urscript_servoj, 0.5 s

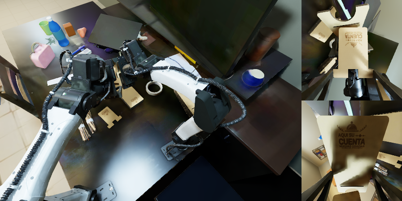R joints 13 78 65 -28 -10 104, 383 -109 219, 68 34 -65, -71 8 -70, 89. L joints -44 81 82 -34 4 -109, 294 -77 311, 55 -64 -54, 61 -14 78, 88. Camera -111 23 767, 45 -29 -85, -53 -85 1
servoj([0.2274, 1.3686, 1.1384, -0.4860, -0.1790, 1.8123]) # right
rq_move(14) # right
servoj([-0.7748, 1.4138, 1.4335, -0.5925, 0.0751, -1.9038]) # left
rq_move(16) # left

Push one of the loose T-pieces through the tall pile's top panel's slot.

servoj([0.2237, 1.3674, 1.1467, -0.4812, -0.1838, 1.8080]) # right
rq_move(44) # right
servoj([-0.7540, 1.4065, 1.3939, -0.5592, 0.0973, -1.8883]) # left
rq_move(45) # left
